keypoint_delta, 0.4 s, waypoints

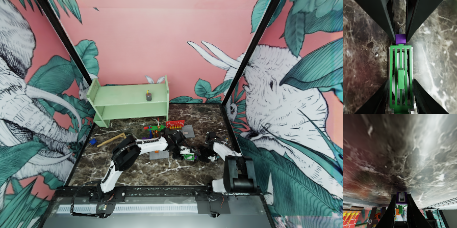R 198 867 320, -39 92 3, -12 -2 -99, 20. L 102 871 333, 50 86 -8, -14 -1 -99, 47. Camera 891, 2 77 63, 100 -2 0

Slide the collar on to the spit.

R497500500501500496501500505 L500500500500500505499500496
